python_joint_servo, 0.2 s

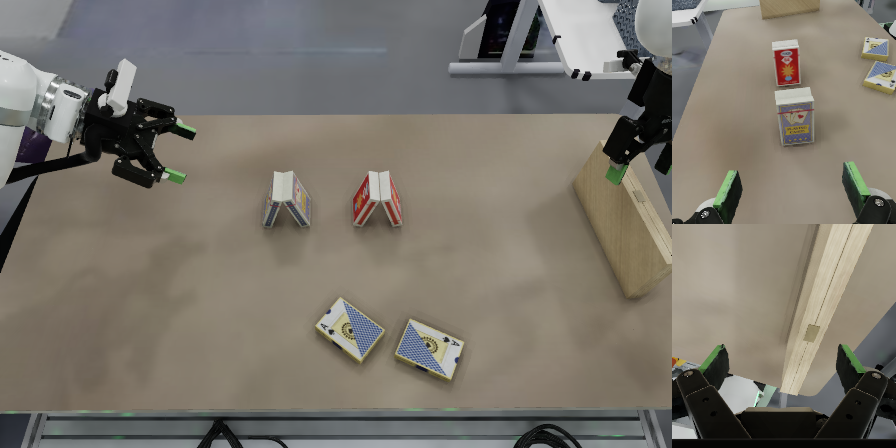R joints -28 5 23 -111 -1 100 -23, 495 -463 170, -28 3 -96, 30 -94 -12, 88. L joints -13 15 18 -116 -66 102 131, 562 225 139, -3 -86 -50, -100 4 0, 88. Camera 23 -5 778, 54 0 -84, -1 -100 0
right.servo_j([-0.495, 0.079, 0.400, -1.940, -0.013, 1.754, -0.396])
right.gripper.move(0.088)
left.servo_j([-0.235, 0.263, 0.312, -2.017, -1.146, 1.786, 2.287])
left.gripper.move(0.088)

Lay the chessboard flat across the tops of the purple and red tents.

right.servo_j([-0.480, 0.123, 0.399, -1.888, -0.084, 1.685, -0.273])
right.gripper.move(0.087)
left.servo_j([-0.227, 0.269, 0.317, -2.010, -1.138, 1.773, 2.291])
